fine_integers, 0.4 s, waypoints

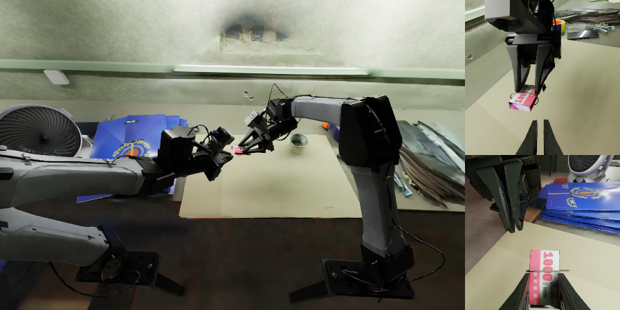R 345 -2 135, -37 86 -34, 92 39 -2, 31. L 280 45 158, 56 -73 -40, -82 -56 -13, 9. Camera -88 17 582, 66 3 -75, 4 -100 0
34471,-176,13461,-11090,-16575,-7565,3105,28040,4480,15836,20087,-11691,14165,854

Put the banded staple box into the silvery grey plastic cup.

34531,-383,13361,-11138,-16568,-7603,2086,28466,5052,15343,20333,-11703,14277,780
